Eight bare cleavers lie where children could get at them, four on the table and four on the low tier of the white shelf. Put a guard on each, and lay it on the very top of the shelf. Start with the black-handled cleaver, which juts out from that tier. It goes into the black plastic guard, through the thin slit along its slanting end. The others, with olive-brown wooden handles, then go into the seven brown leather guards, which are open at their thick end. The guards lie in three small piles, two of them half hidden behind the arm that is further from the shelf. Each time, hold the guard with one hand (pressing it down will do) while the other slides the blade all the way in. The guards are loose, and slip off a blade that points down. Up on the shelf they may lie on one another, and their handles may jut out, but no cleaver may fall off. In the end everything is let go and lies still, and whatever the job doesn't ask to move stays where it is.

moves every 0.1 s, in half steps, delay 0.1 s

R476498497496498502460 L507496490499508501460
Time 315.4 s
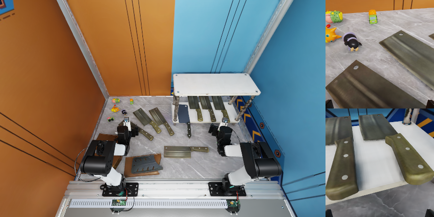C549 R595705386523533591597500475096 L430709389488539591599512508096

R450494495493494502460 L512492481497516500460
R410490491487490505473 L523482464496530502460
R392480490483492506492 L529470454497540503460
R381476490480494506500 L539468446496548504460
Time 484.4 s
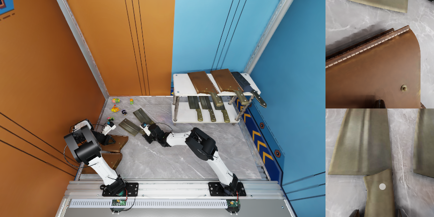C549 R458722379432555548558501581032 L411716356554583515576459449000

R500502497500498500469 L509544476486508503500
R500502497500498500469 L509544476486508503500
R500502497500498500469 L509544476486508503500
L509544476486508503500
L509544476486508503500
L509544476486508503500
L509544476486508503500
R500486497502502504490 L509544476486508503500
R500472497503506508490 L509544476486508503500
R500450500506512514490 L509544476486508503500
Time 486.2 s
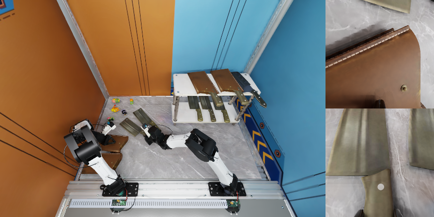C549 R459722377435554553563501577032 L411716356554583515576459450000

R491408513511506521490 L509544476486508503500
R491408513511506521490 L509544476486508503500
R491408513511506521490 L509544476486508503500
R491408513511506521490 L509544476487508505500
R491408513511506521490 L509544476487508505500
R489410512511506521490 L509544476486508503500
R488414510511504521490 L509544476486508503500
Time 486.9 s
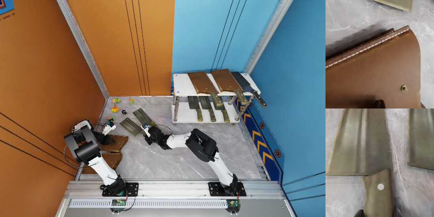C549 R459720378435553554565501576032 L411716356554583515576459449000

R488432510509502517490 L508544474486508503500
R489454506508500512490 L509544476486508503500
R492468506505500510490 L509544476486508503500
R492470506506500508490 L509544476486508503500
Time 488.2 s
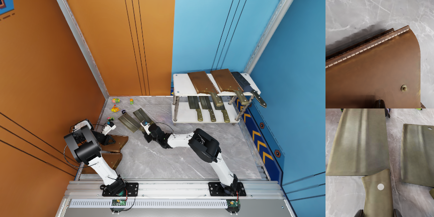C549 R458712379432547557565503576032 L411716356554583515576459450000

R497492500 L509544476486508503500
R497492500 L509544476486508503500
R497492500 L509544476486508503500
R518492495500498500490 L509544476487508505500
R541492489499494499490 L508544474487508505500
R577490476496490496490 L509544476486508503500
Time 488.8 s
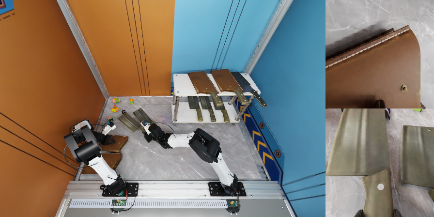C549 R460712377433548557565502576032 L411716356554583515576459450000

R596486467494484495490 L509544476486508503500
R610484463496478493490 L509544476487508505500
R612482459496474493490 L509544476486508503500
R603484442494462492490 L509544476486508503500
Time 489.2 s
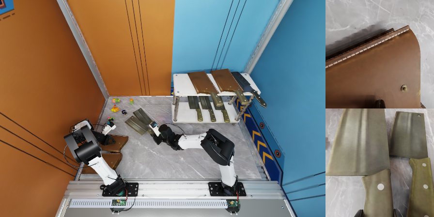C549 R479709372432552552562503579032 L411716356554583515576459450000

R589490425491452489490 L509544476486508503500
R570498410488444486490 L509544476486508503500
R556510399485438484490 L509544476487508505500
R540526395482436481490 L508544474487508505500
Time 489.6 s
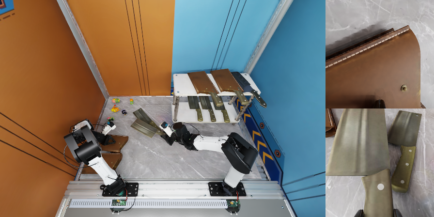C549 R492701364425552539547501588032 L411716356554583515576459450000

R531536393479436478490 L509544476486508503500
R508550409481446477490 L509544476486508503500
R487558425481456477490 L509544476486508503500
R471556452485468481490 L509544476486508503500
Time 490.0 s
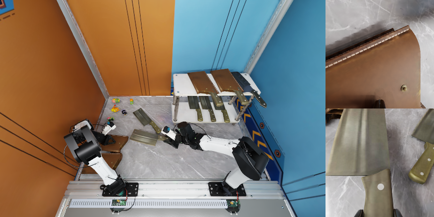C549 R495702355422559522527499596032 L411716356554583515576459450000

R459548473487478485490 L509544476486508503500
R470542480487484491490 L509544476487508505500
R485538484487488491490 L509544476487508505500
R498536485487490491490 L508544474486508503500
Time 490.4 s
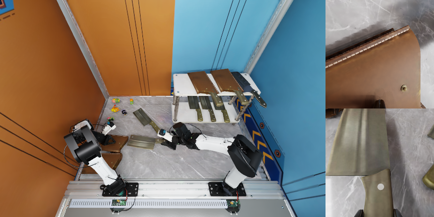C549 R490704353423561518521499598032 L411716356554583515576459450000

R498534485487492491490 L509544476486508503500
R498534485486492492490 L509544476486508503500
R498534485486492492490 L509544476486508503500
R498534485486492492490 L509544476486508503500
R498534485486492492490 L509544476486508503500
R498534485486492492490 L508544474487508505500
R498534485486492492490 L509544476487508505500
R498534485486492492490 L509544476486508503500
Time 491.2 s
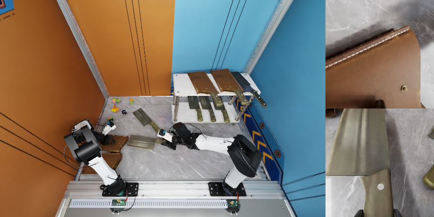C549 R490704353423562517521499598032 L411716356554583515576459450000

R498532485487492493490 L509544476486508503500
R499522486490492496490 L509544476486508503500
R500510489494494497490 L509544476486508503500
R498500493497494500490 L509544476487508505500
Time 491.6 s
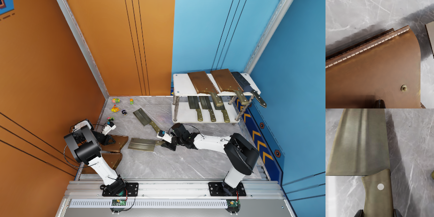C549 R490708352425565513519502598032 L411716356554583515576459450000

R497498494 L509544476487508505500
R497500494 L508544474486508503500
R498500493 L509544476486508503500
R500500494 L509544476486508503500
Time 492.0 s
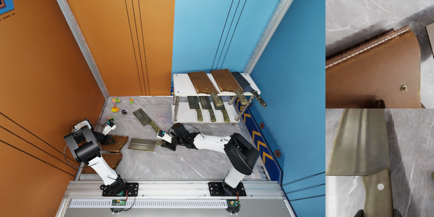C549 R490708352425565513519502598032 L411716356554583515576459450000

R500500494 L509544476487508505500
R498500493 L509544476487508505500
R497500494 L509544476486508503500
R497500494 L509544476486508503500
R498500496 L509544476486508503500
R498500496 L509544476486508503500
R487500493 L509544476487508505500
R476502491499494501490 L509544476487508505500
R467504491501492501490 L509544476486508503500
R463506490501492501490 L509544476486508503500
R474504495 L509544476486508503500
R485498502 L509544476487508505500
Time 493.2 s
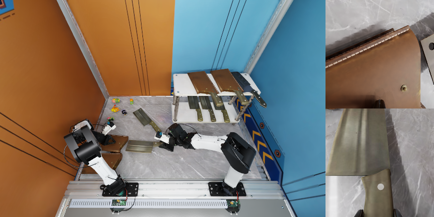C549 R485709350425565510515502599032 L411716356554583515576459450000

R492494506 L508544474486508503500
R495494506 L509544476486508503500
R495496506 L509544476487508505500
R495496506 L509544476487508505500
R495496506 L509544476486508503500
R495496506 L509544476486508503500
R495496506 L509544476486508503500
R495496506 L509544476487508505500
R496496504 L508544474487508505500
R497498503 L509544476486508503500
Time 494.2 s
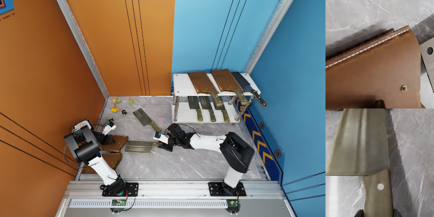C549 R484709350424565510515502599032 L411716356554583515576459450000

L509544476486508503500
L509544476486508503500
L509544476486508503500
L509544476486508503500
R493502504 L508544477487508505500
R488504508 L509544476487508505500
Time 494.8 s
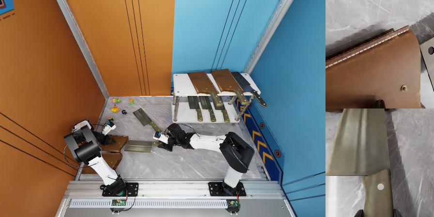C549 R484708350424564510515502599032 L411716356554583515576459450000

R485504510 L509544476486508503500
R482502511 L509544476486508503500
R482500508 L509544476486508503500
R480500506499502501490 L509544476486508503500
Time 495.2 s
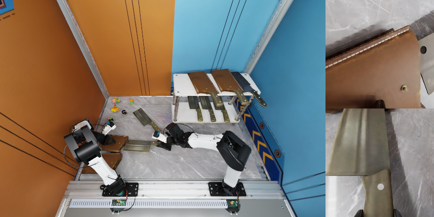C549 R481709352424564510515502599032 L411716356554583515576459450000

R477500504 L508544474486508503500
R477502504 L508544474487508505500
R477502504499500501490 L509544476487508505500
R480504506 L508544477487508505500
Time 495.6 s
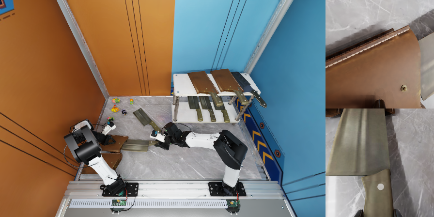C549 R478710353424564509514502599032 L411716356554583515576459450000

R480504506 L509544476486508503500
R480506504 L509544476486508503500
R479504502 L509544476486508503500
R479504502 L509544476487508505500
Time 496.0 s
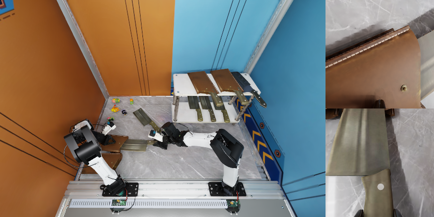C549 R475711354423564509513502599032 L411716356554583515576459450000

R486502503 L508544477487508505500
R492500503 L508544477487508505500
L509544476486508503500
L509544476486508503500
